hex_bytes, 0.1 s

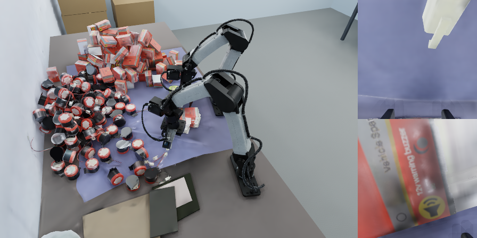R 29 865 1018, -7 97 -23, -96 -1 27, 68. L -14 865 810, 8 97 24, -96 1 29, 40. Camera 886, 0 69 73, 100 0 0

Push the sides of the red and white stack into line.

8008008007F78068014588017FB80380780680C915
